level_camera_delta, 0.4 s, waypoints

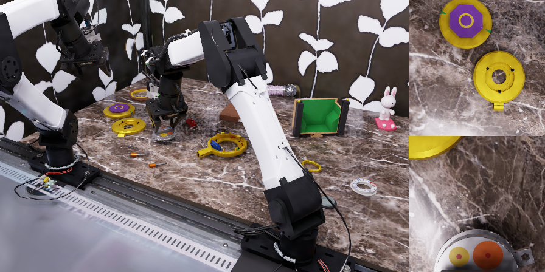R -122 475 929, -20 94 28, 86 3 51, 52. L -315 333 983, 15 88 46, 99 -11 -12, 81. Camera 527, -1 48 88, 100 1 0

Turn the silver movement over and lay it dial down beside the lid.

R500507504501501498486 L500500500500500500501
